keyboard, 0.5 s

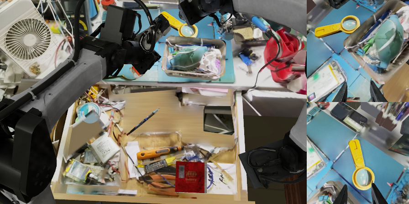R 44 590 515, -35 79 49, 82 0 58, 34. L -58 611 392, 44 78 45, 62 10 -78, 33. Camera 700, -9 93 37, 100 9 0

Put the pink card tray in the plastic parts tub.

R> d28 r24 s55 i7 q6 l3 x4 L> a70 f31 w6 k6 q16 l1 z3
